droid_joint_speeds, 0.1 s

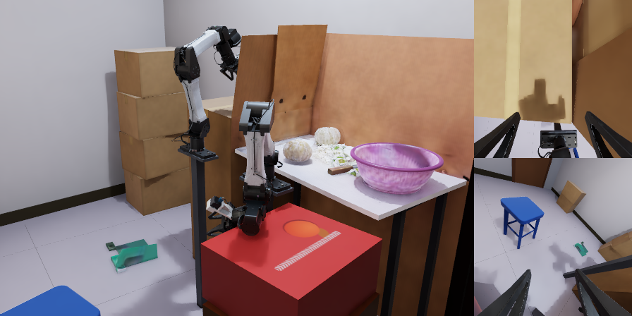R joints -141 133 37 0 65 68, -265 -251 -74, -54 73 -42, 58 69 43, 66. L joints 13 76 98 -85 7 11, 270 273 314, 47 -2 -88, 1 -100 2, 95. Camera -991 -1301 598, 59 74 -32, 78 -62 0

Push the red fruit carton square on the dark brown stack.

[0.06, 0.02, 0.14, -0.14, -0.02, -0.02, 0.30, 0.00, 0.00, 0.00, 0.00, 0.00, 0.00, 0.00]
